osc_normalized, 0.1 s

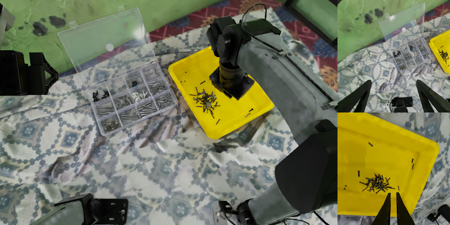R 351 -180 117, 6 -27 -96, -72 -68 14, 13. L 280 279 317, 49 1 -87, 2 -100 0, 92. Camera 93 1 622, 35 1 -94, 2 -100 -1

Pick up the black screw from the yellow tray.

[-0.020, -0.068, -0.042, 0.006, 0.021, -0.060, 0.72, 0.000, 0.000, 0.000, 0.000, 0.000, 0.000, -1.00]
